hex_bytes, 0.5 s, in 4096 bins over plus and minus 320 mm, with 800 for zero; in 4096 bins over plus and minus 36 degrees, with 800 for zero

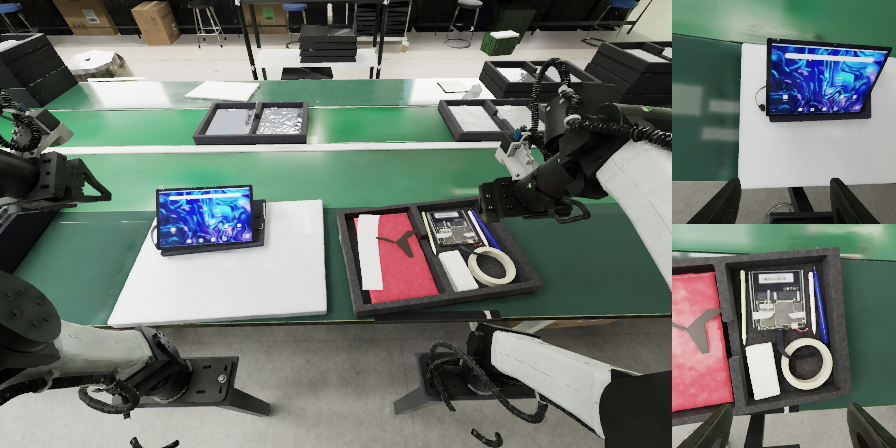R 312 374 327, 9 91 40, 99 -10 2, 79. L -422 323 313, 10 89 44, 98 -15 10, 60. Camera 588, 0 78 62, 100 0 0

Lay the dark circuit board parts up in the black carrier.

7FB8067DF7EB8457FD2538008008008008008005D3
